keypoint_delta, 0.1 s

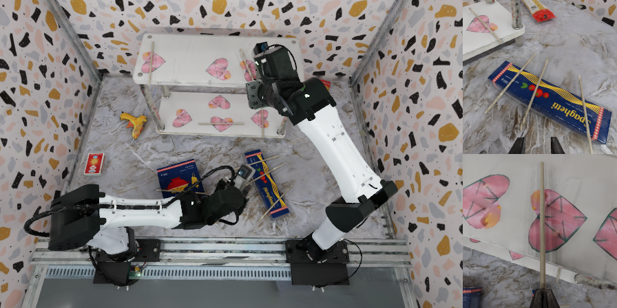R 81 572 500, -20 66 72, 96 -1 27, 4. L 54 794 302, 57 53 63, 76 -6 -64, 23. Camera 946, 1 89 46, 100 -1 0

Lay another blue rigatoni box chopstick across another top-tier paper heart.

R503498504505496508497496505 L526552455515473503509474511
